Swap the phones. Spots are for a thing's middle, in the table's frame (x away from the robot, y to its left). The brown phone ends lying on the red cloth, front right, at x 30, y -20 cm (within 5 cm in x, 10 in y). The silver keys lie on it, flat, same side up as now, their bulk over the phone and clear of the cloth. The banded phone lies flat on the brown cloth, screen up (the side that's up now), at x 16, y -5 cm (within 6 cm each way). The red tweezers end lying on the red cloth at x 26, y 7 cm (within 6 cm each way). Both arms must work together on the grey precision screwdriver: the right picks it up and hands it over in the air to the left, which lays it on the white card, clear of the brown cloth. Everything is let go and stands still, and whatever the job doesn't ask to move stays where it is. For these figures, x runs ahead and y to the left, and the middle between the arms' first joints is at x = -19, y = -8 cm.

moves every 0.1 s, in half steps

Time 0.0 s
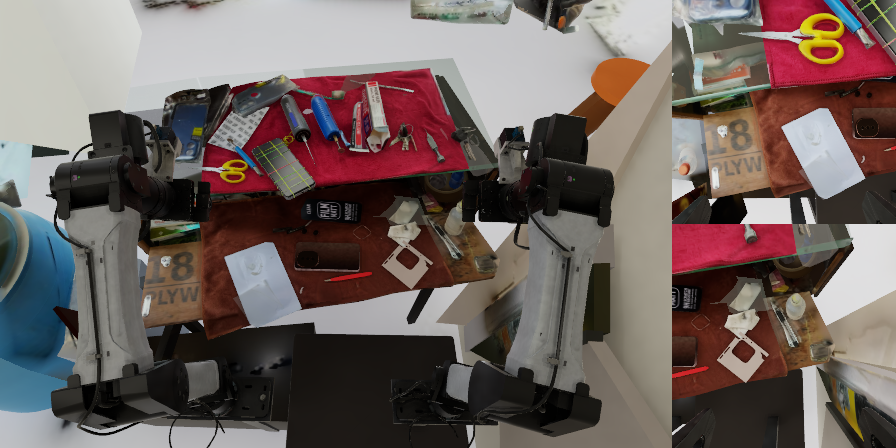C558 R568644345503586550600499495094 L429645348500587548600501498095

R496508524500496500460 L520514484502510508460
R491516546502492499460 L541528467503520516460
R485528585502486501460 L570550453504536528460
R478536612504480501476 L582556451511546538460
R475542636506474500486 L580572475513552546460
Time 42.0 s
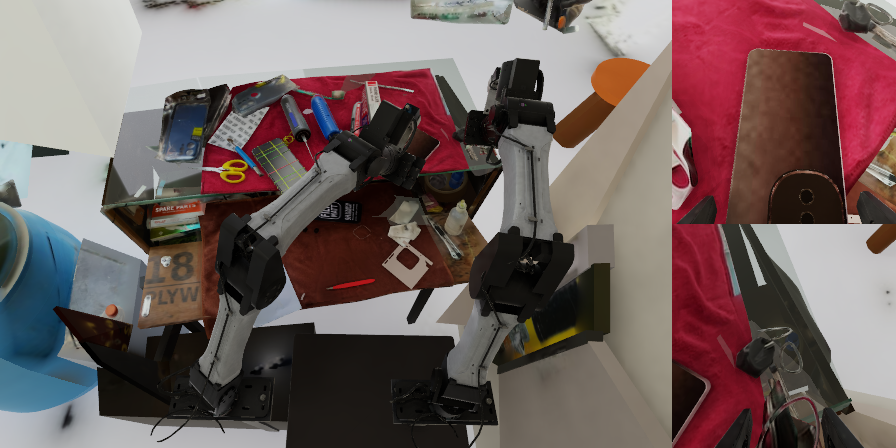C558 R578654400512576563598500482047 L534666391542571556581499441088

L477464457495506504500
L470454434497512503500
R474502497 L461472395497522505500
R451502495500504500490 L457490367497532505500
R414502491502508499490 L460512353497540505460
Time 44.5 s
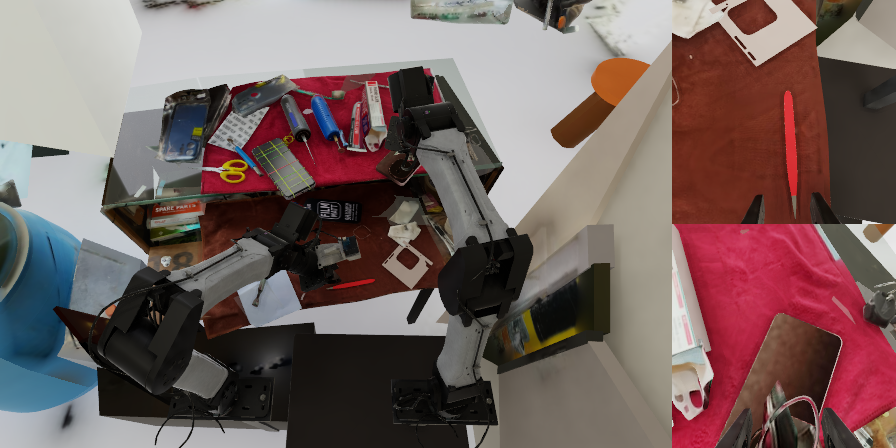C558 R542656397520576562596499471046 L499703339559580510517500402030

L498506492
L498504494
hold
hold
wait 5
R506502513501510502490 L508518500500496500500
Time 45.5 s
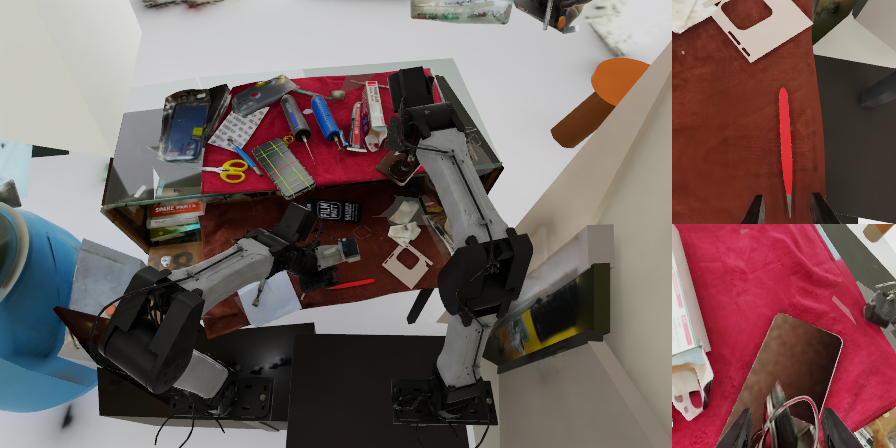C558 R541656397520576562596499471046 L499704338558581509517498402030

R512502526501522502490 L516538499500492500500
R519520536500526500490 L522552504501490502500
R527540536498524499490 L527554513504490501500
R528554525495516497490 L526540526510490497500
R528552525498512499490 L523532531512492497500
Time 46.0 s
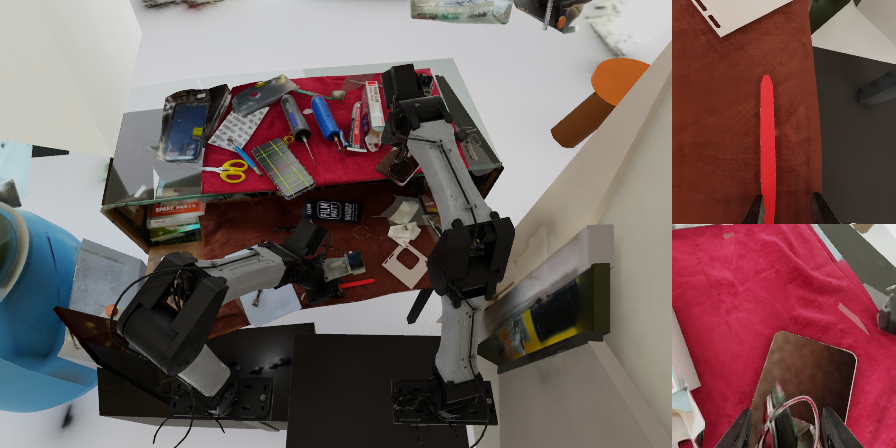C558 R542661404525577559592499462046 L502715335557582506519494402030

R525534522502508499490 L519520530512492497500
R526528519502506499490 L516514527510494497500
R523522514502506499490 L510508520508494500500
R517518510 L507504517508494500500
R514516504 L504504513506496500500
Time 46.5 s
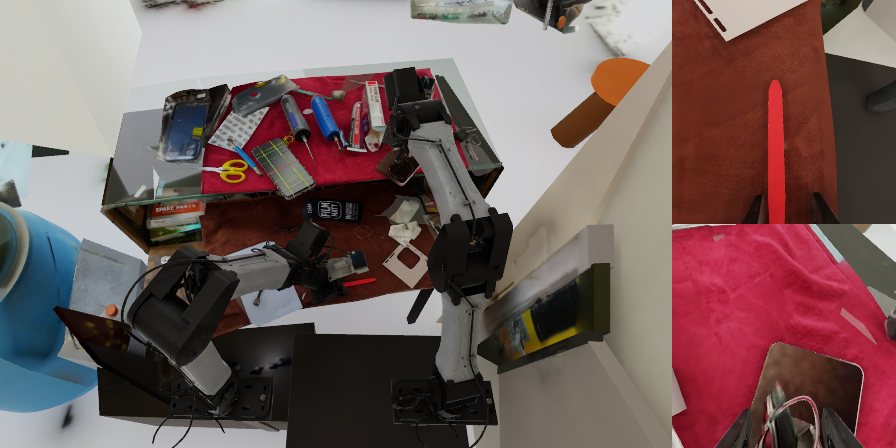C558 R544664406526576560592500460046 L504717337558581509520496402030

R513516502 L501504512504496501500
R513516502 L501504512504496501500
R513512501 L501502512504496501500
R509504502499502498524 L501502510505496503470
R506502500499502498524 L498502509503496503470
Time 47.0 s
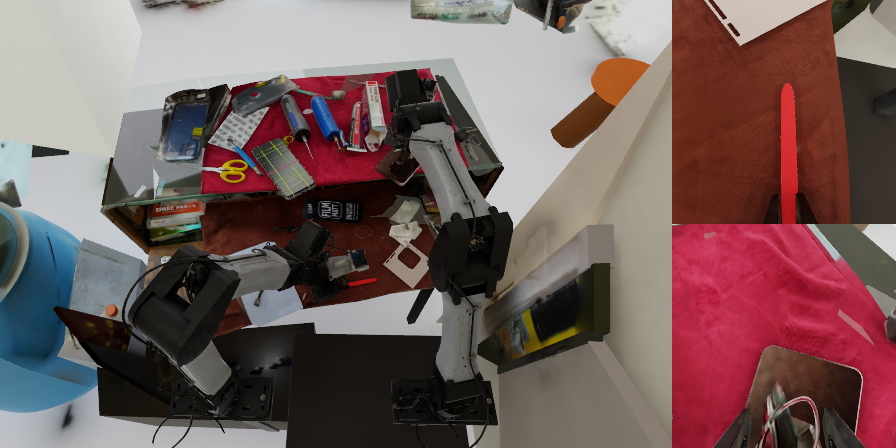C558 R545665407527576559591500459058 L504717339558580512521499402010

R504502499499500498521 L498504499499498502489
L497504497498500501493
R499504498 L497502497499500502493
L497502497499500502493
L488476495
L477448492498498501493
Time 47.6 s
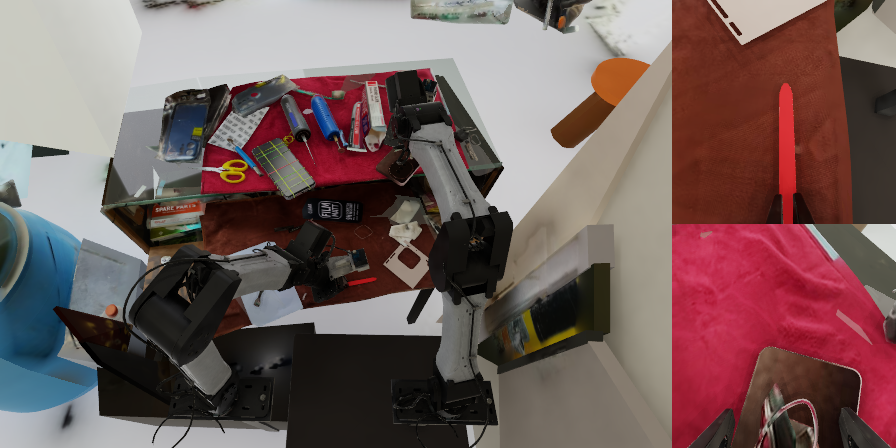C558 R545666407528576559591499459069 L504717339557581512522499402008

R494474485 L458418491498482501493
R487450470 L444396493500466500493
R461434453500490500500 L432384501503446497493
R439424441500482500500 L420392498501430498493
R391436425499458502500 L408404493496418499493
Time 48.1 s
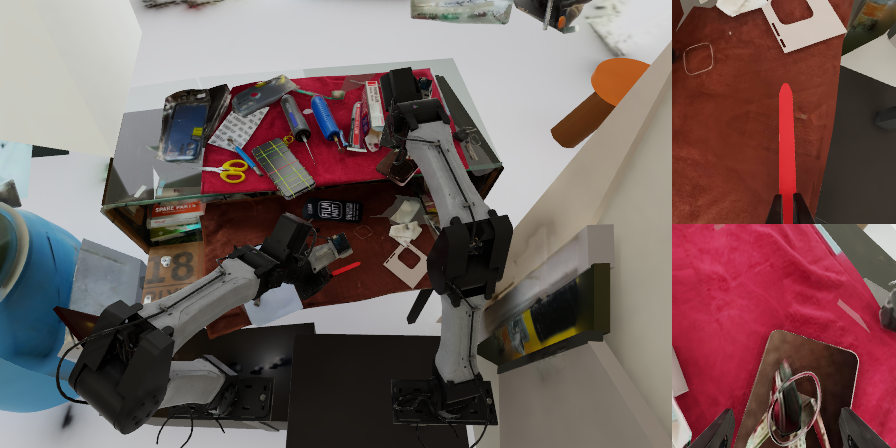C558 R541662402526577558593497463069 L493698337553580528546500411008

R362442417499442502500 L404412490494412502493
R344454414497428503526 L401414495492410502493
R334468417495420504526 L401408502496408501493
R333478419493418504513 L402398514499408498493
R331482418493416504500 L401398518501406498493
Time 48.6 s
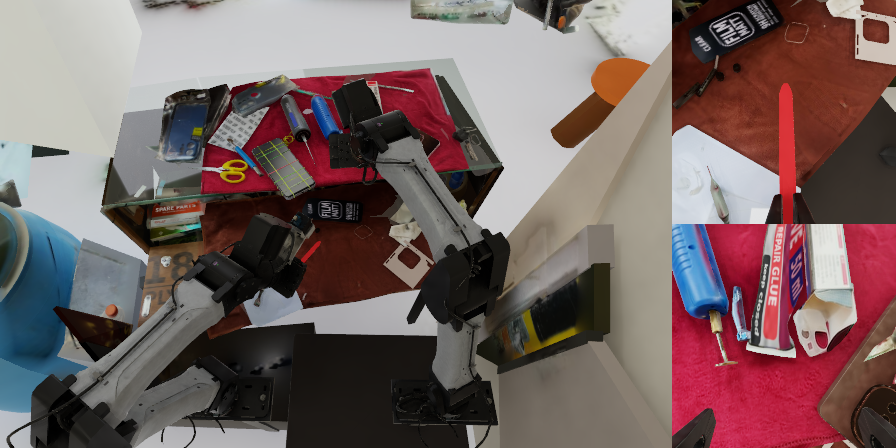C558 R511658388500580561600495506094 L477682336532582548585498447008

R335478419493418506500 L395404524502406499493
R341474419493420506500 L391408527502406499493
R369472429496432507500 L389414534504406501493
R390474442496444507500 L389420540504408501493
R423490458493460504500 L391426548504408501493
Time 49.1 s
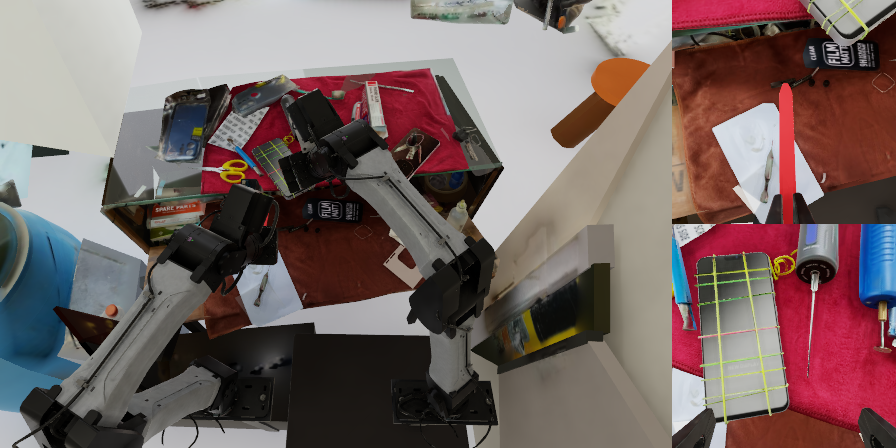C558 R485655377475580554589497545094 L459667343501583556600499501008

R445498468492470502500 L388428553504408501493
R468500474494480502500 L399432554507416502493
R479496479495486504500 L406438550507424502493
R482492480497488503500 L425450536507442502493
R482492482497490503500 L441456525507454504493
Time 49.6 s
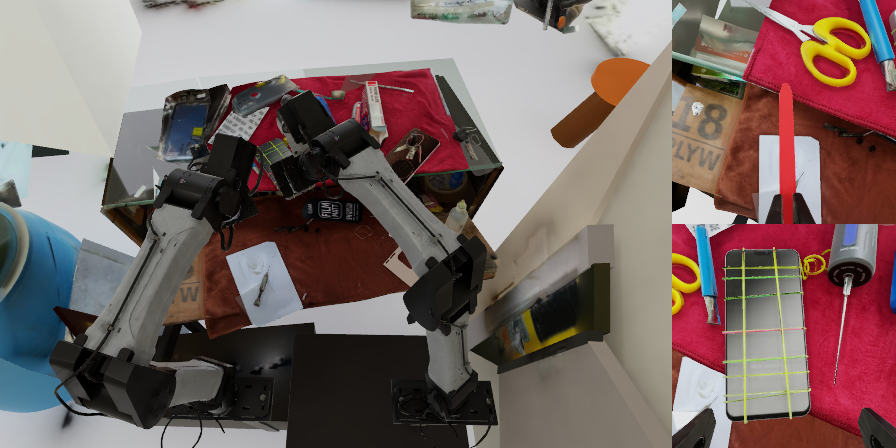C558 R482656376472581551586497551094 L444659355475584548589500546008

R484492482497490503500 L461466509507472504493
R483490484497492505500 L473470501507482504493
R485490485497492505500 L480474497509490502493
R489492491499496504500 L483474499509492502493
R494496495 L484472501509494504493
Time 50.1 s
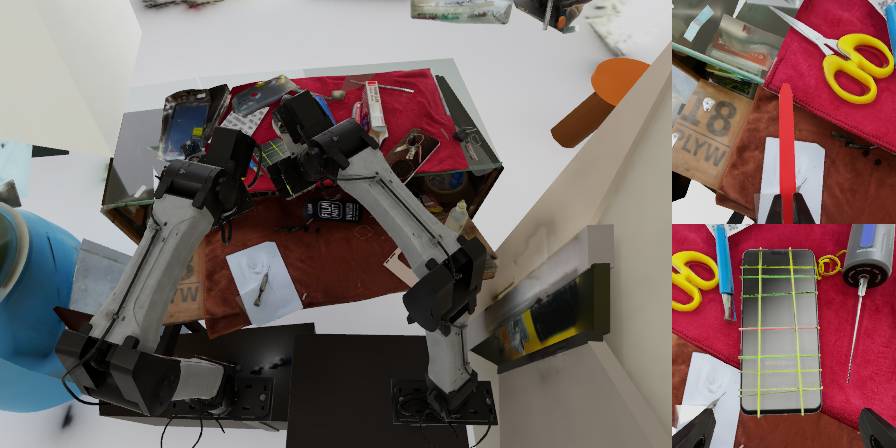C558 R480655374469582549584499554094 L441658355471584546584500553008

L485472500509494504493
L488476501509496502493
L492482500507498502493
L495488497
L498490499
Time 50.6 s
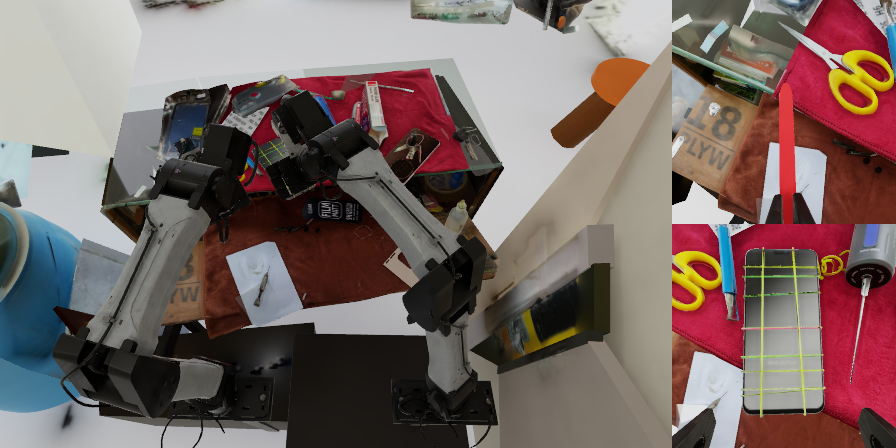C558 R480655374469582549584499555094 L439656355468582548583500556008

L500494500
hold
hold
hold
R498518499502500501495
R491538496506498505495
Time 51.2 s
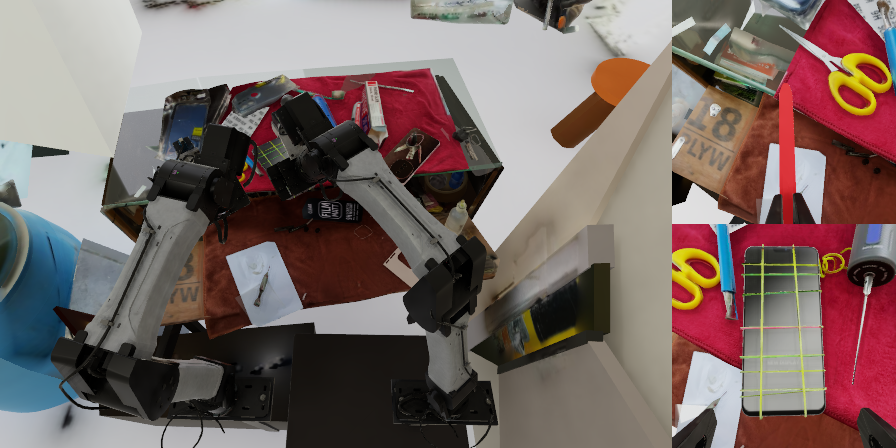C558 R480658373469582548584499555091 L439655355468582548583500556008

R487550499506498505500
R482538511510498507500
R479514523513500511500
R482504524513500511500
R487502520510500507500
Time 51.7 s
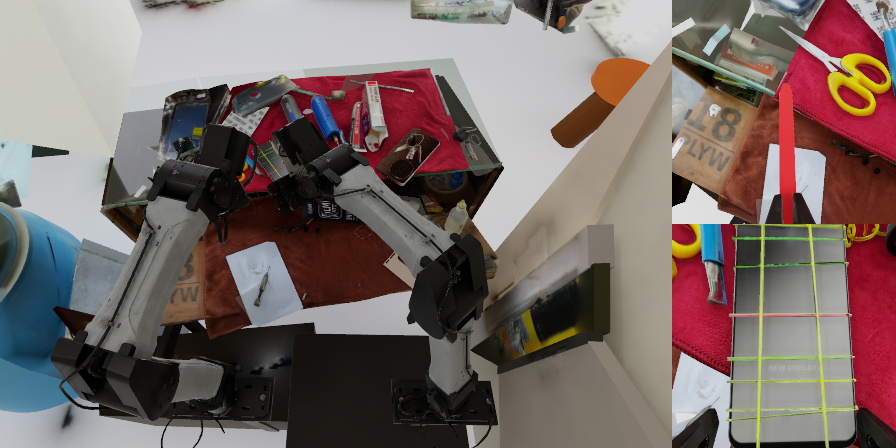C558 R478668374469581549583499555090 L439655355468581549583499555008

R492508515506500507500
R496508507
R499508504
R501510502
R502510499
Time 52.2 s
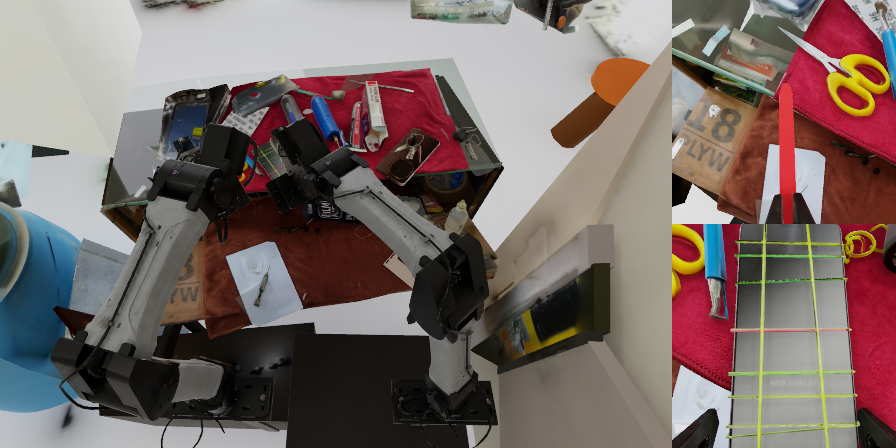C558 R477668375467579551583499555090 L439655356468581549583499555008

R502510499
R504510499
R504510499498500499471
R503508497498500499471
R501510496496500499485
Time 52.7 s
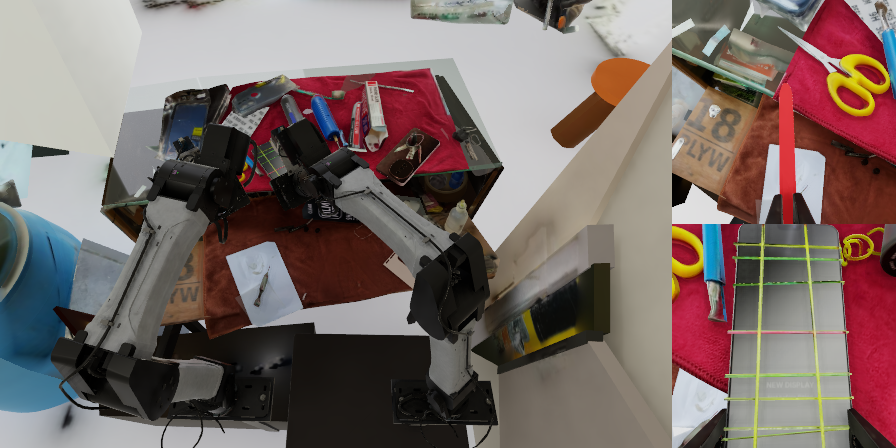C558 R477668376466578552583499555074 L439655356468581549583499555008

R503508495498500499488
R503508495498500499488
R503508495496500499488
R504488493
R505468490
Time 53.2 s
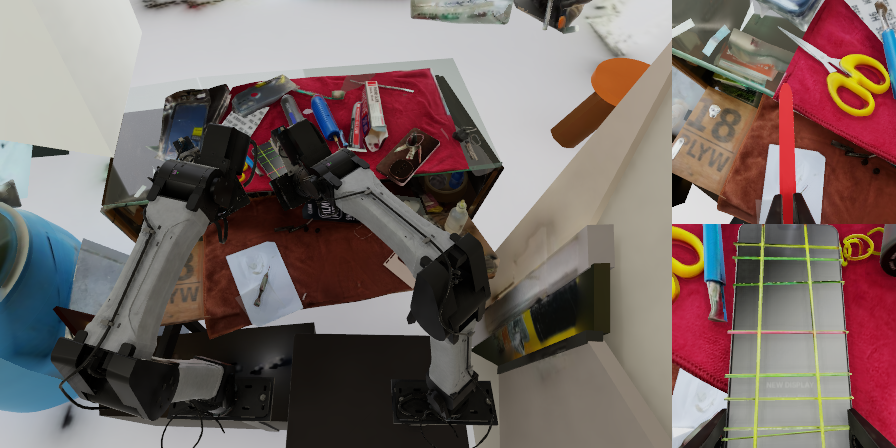C558 R477668375466579552583499555074 L439655356468581549583499555008

R505444488
R505426490
R502412499
R502400506509502504490
R501408510514502504490
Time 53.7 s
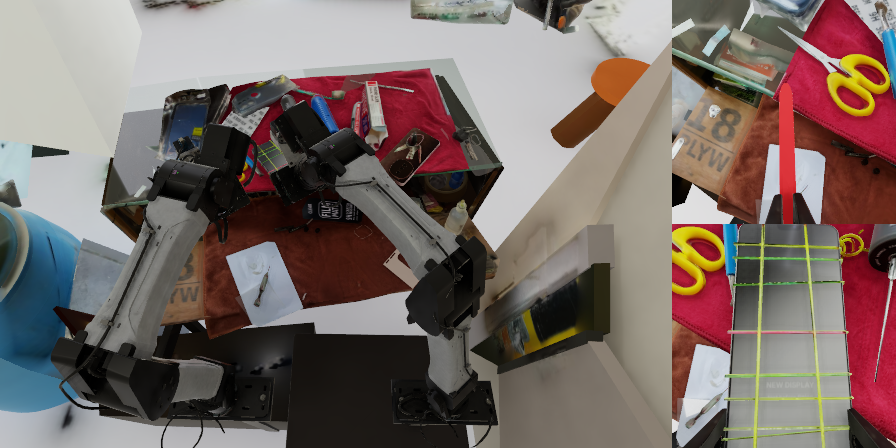C558 R479658371468583546583501556074 L439655356468581549583499555008

R499422511514502504490
R499448511511504503490
R496460516511504503490
R493464519514502504490
R490462522515502508490
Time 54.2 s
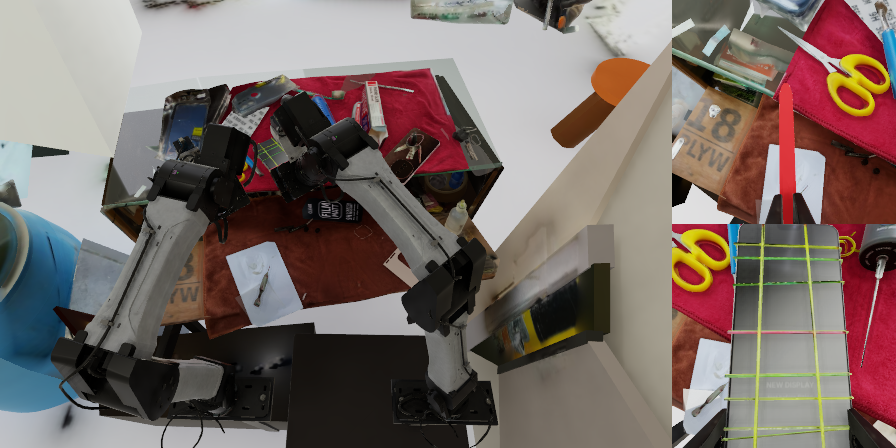C558 R480656370470585544583500556074 L439655356468581549583499555008

R488456524517502510490
R488454524519502509490
R488458524517502510490
R489468520514502506490
R494480514512502505490
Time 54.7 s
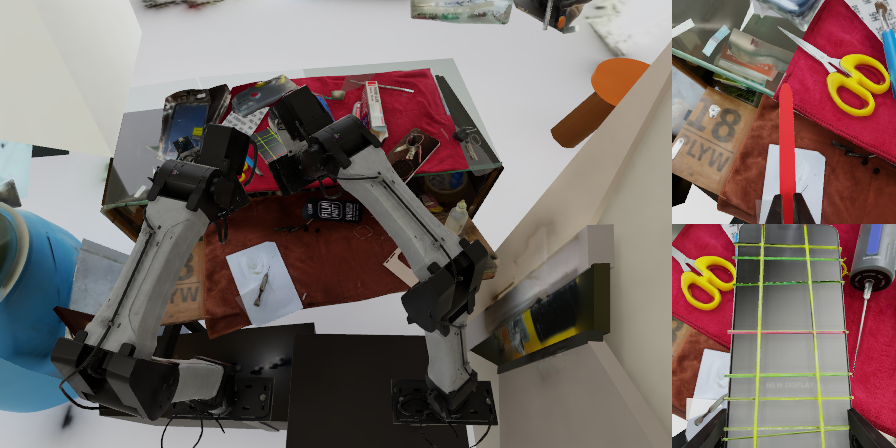C558 R479651372467581549583501556074 L439655356468581549583499555008

R496490509507502502490
R499498504
hold
R501504498
R501504496
R501504496
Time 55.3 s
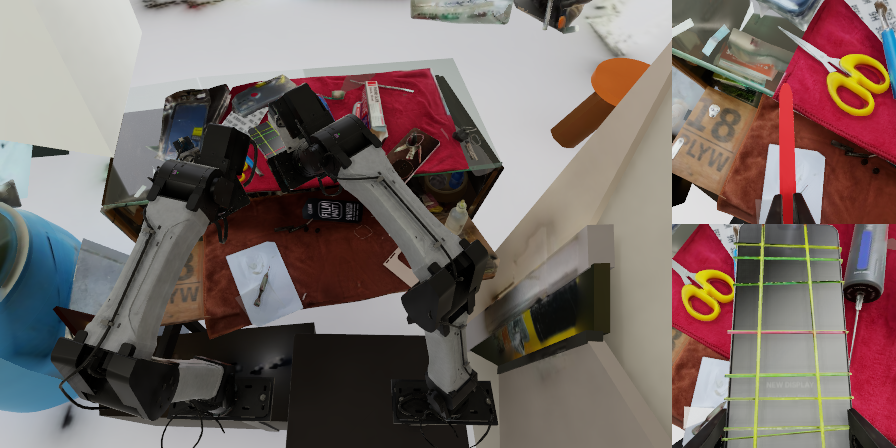C558 R478650373466579551583500555074 L439655356468581549583499555008

R501504496
hold
hold
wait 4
R514504475500496500490
R528510452500490500490
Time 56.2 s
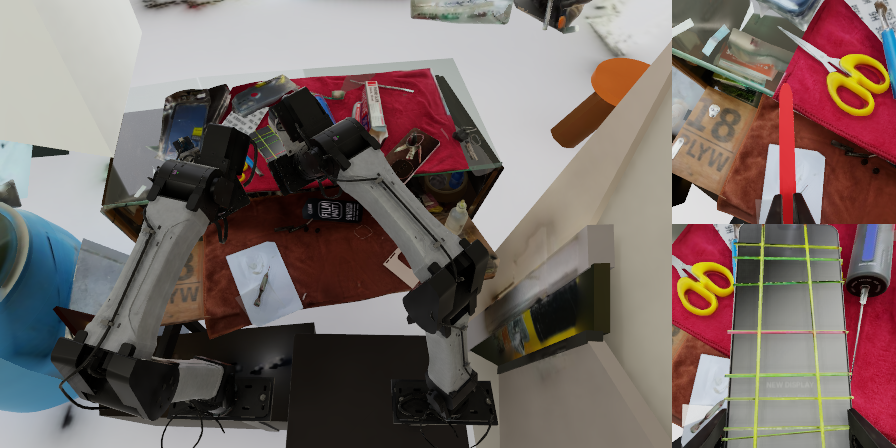C558 R480653371468581549583499556074 L439655356468581549583499555008

R547512418500482500490
R554498399506474507490
R558494390509468510490 L518490520
R558502385510464512490 L536480539
R559524395509460510490 L564470571
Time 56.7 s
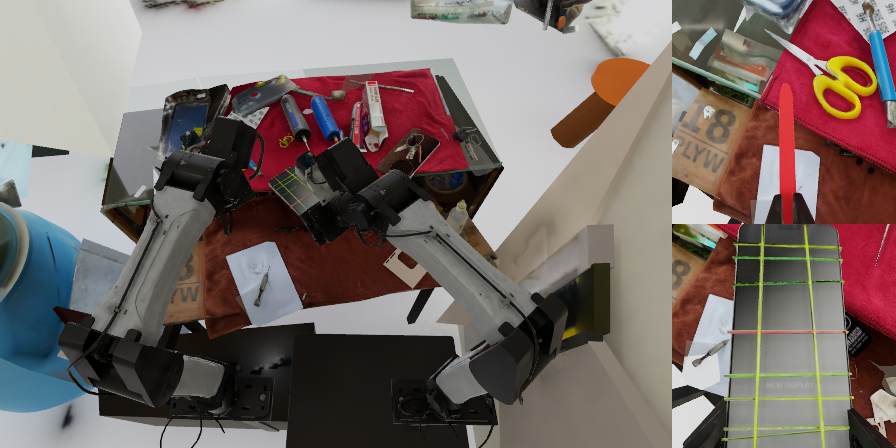C558 R494659348462582543575499567074 L443654360470582548584500554008

R561548401507456508490 L581468587
R562580432504452505490 L588484595502494501493
R558598454504448505490 L586504596501492502493
R539612497504446507490 L575524587499490504493
R522618525505444509490 L564532577499490504493
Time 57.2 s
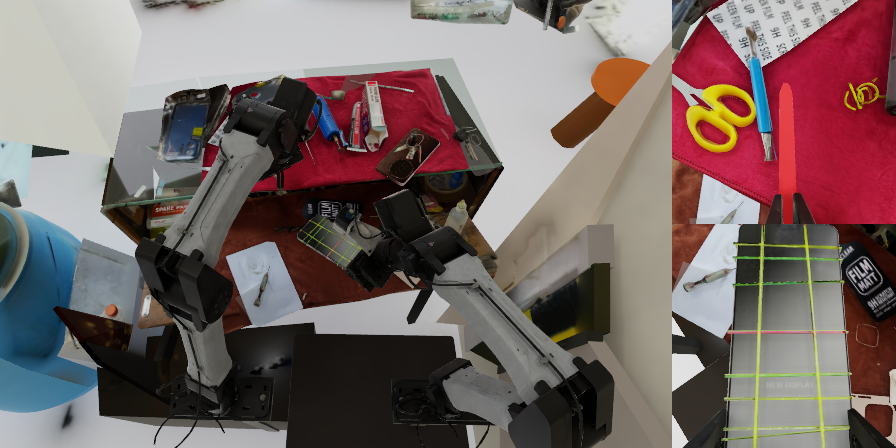C558 R511680336455583533559500581074 L464656382472583549585498552008

R506614550508446512490 L538538558500490506493
R498614565508446514490 L515540544502492506493
R493604562508450514490 L492542529504492505493
R489592557508456514490 L484544530506494505493
R480572539509464516490 L482540526505494503493
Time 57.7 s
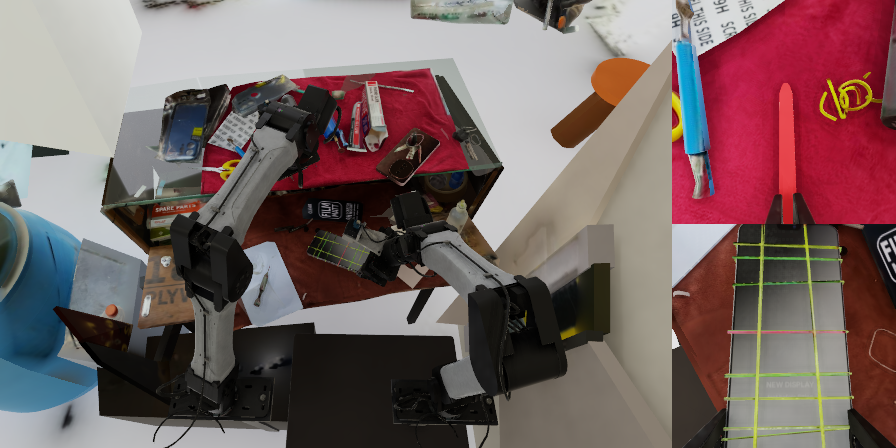C558 R516705348450584522540500592074 L469666390469583547584500554008

R472562525507472517490 L481522522507496502493
R465556510504480515490 L484518511
R461556503500486515490 L486518502
R468544497498490513490 L489516497
R469534492495490512490 L490516493494500500493
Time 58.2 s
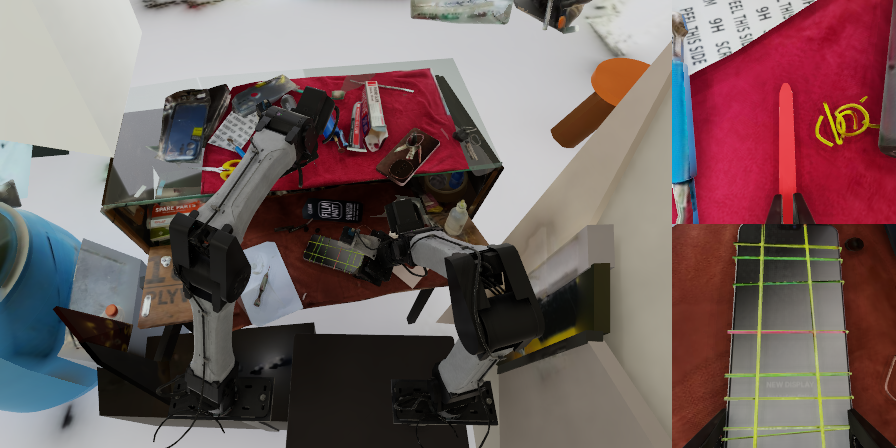C558 R513716353447582522533496594074 L468667393469580551583497555008

R476520488493492512490 L489516491492500500493
R480514487491494511490 L489516491492500500493
R484514482489494512514 L489514491492500500519
R485514477486494510514 L489514491492500500519
R486514475486494508510 L490514493492498502514
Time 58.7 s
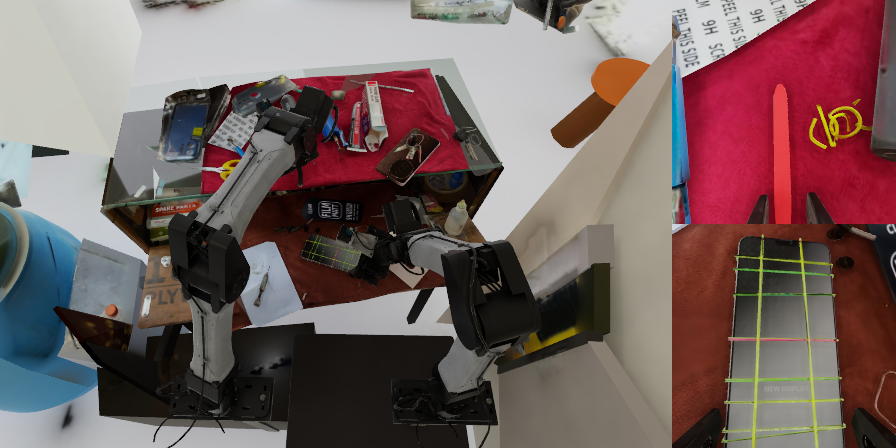C558 R511716355444579526532492594086 L469667394471580552584495554025

R491520469481496506500 L486516487491498505500
R492522467481496506500 L486514487491498505500
R495522468482496503500 L486514487491498505500
R508492471486498502500 L491490477491498505500
R522464475490498501500 L497466470491498505500
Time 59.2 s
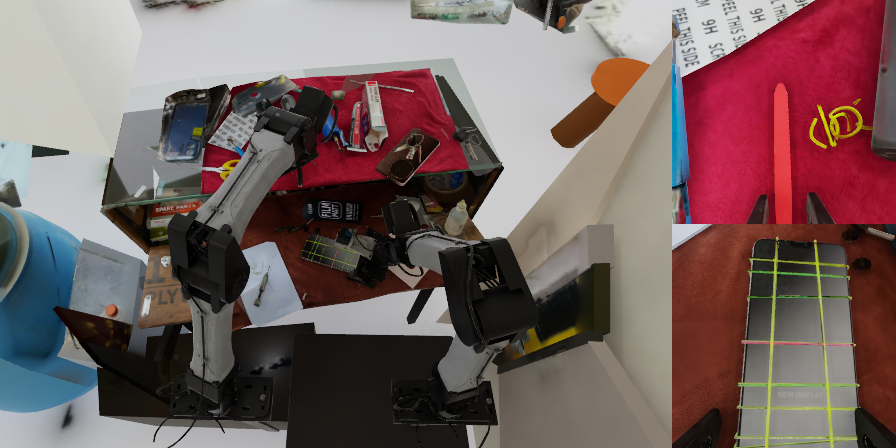C558 R510717353442579520530498595086 L468667392470581551584497554025

R541438476491504498500 L482446453491500505500
R552416479496506499500 L473428450496502501500
R577400478499516498500 L437432433498508501500
R596398470499522496500 L404420421501512498500
R611400460494530495509 L381414412505516496540
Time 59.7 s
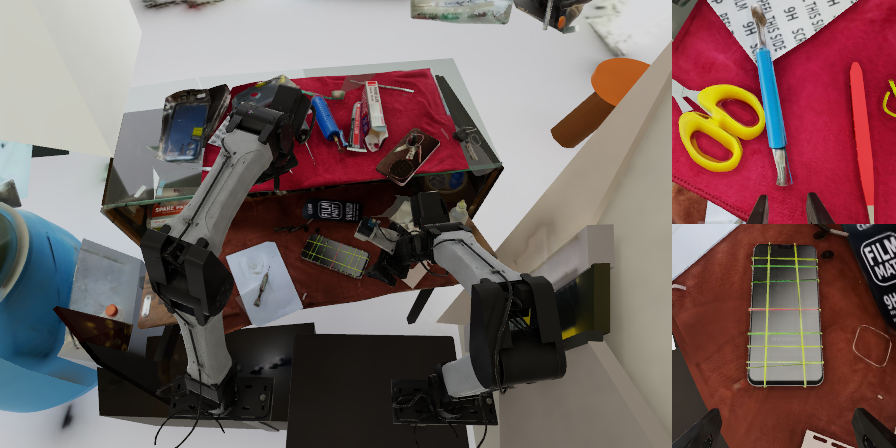C558 R523701349444579525541500591088 L455661380470585543585504553035

R613402453492530494509 L383412419509520495540
R610406449490530495505 L396428428508524498540
R603410447490528495500 L408442439506526498530
R585426448488522495500 L428454454506526500520
R569438451490516495500 L443458462506526500506
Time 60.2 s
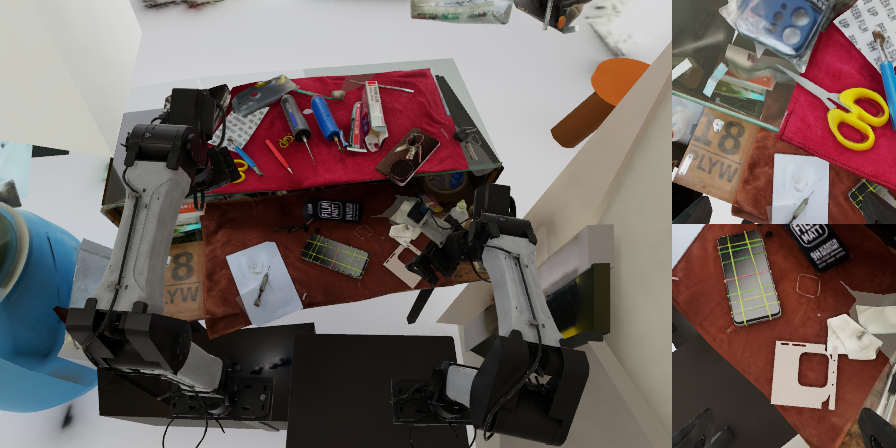C558 R545684343453581535561501579094 L431650363475586544588501548094

R544456458491508496500 L469464478506522500500
R532468466493504498500 L484468488508518500500
R516478477 L499474496508514500500
R508484483 L504476501509510502500
R504486491 L505474503509506502500
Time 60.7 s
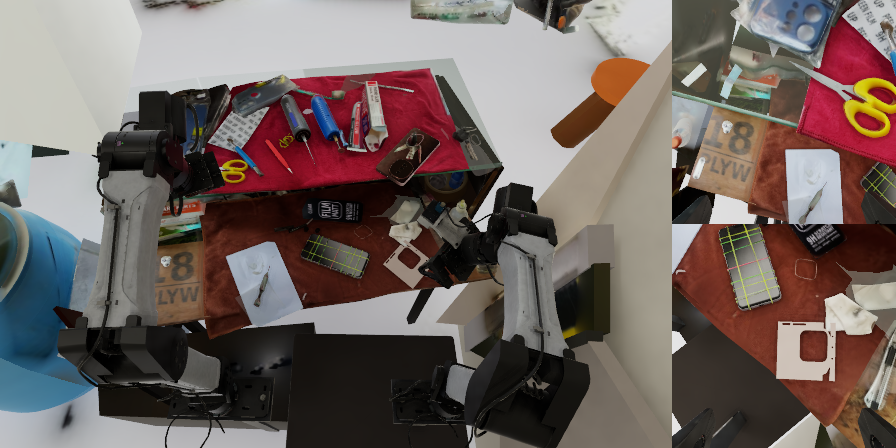C558 R549680339454583532564505577094 L427649360479587544591501541094

R505486494 L505474503511504501500
R505486496 L503474503511502501500
R505484496 L504474505511502503500
R505486496 L501474504511502503500
R503490497 L502478506511502501500
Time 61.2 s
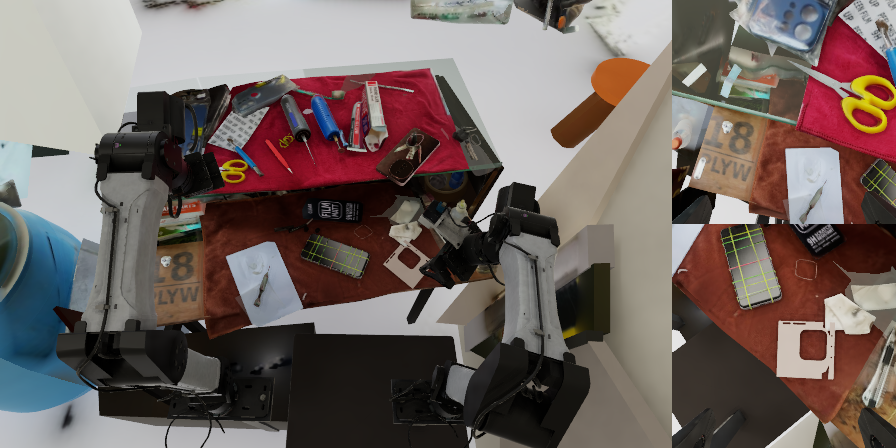C558 R550679339455583533563504577094 L427648360480587546592501540094

R501496498 L500482508509500502500
L500488508507500502500
L500492508
L499496504
L499498502
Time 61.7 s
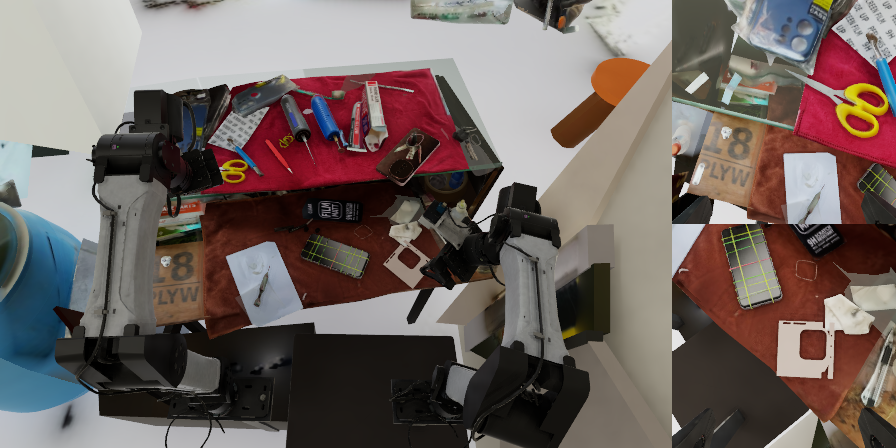C558 R550679338455583533563503578094 L427646361480585549592500539094

hold
hold
hold
hold
hold
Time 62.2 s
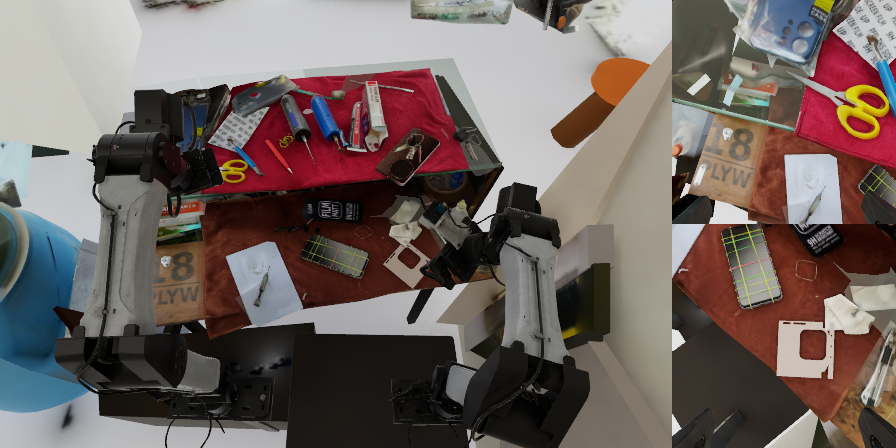C558 R550679338455583533563503577094 L427646361479585549592500540094

hold
hold
hold
hold
hold
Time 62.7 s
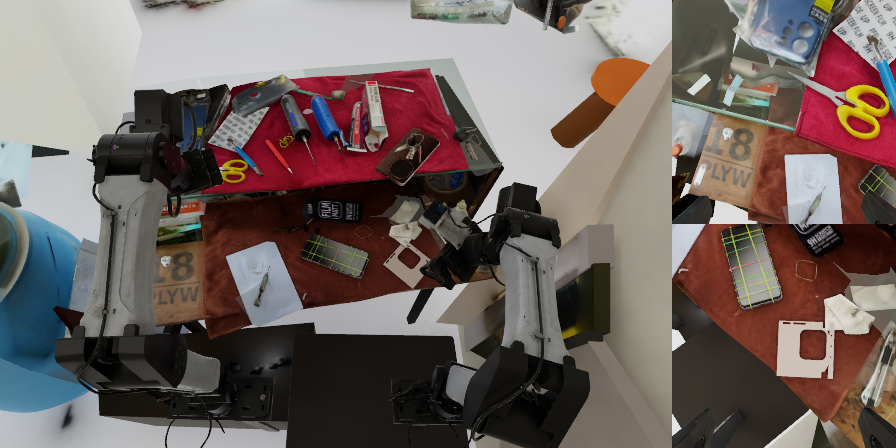C558 R550679338455583533563503577094 L427646361479585549592500540094

hold
hold
hold
hold
hold
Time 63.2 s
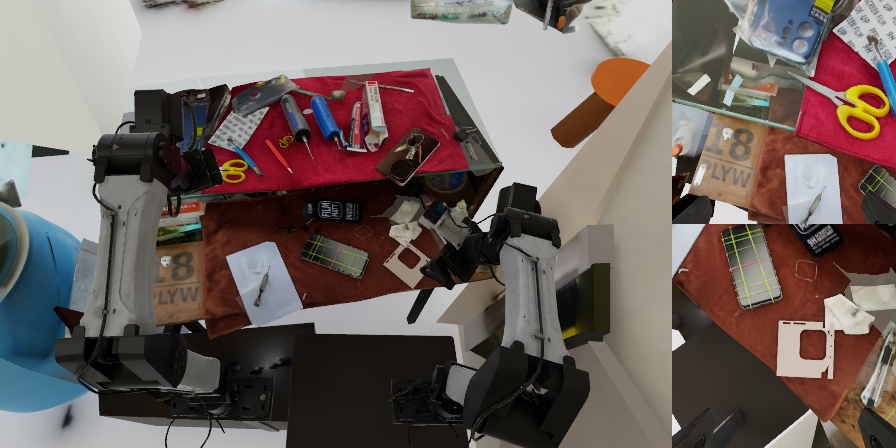C558 R550679338455583533563503577094 L427646361479585549592500540094

done
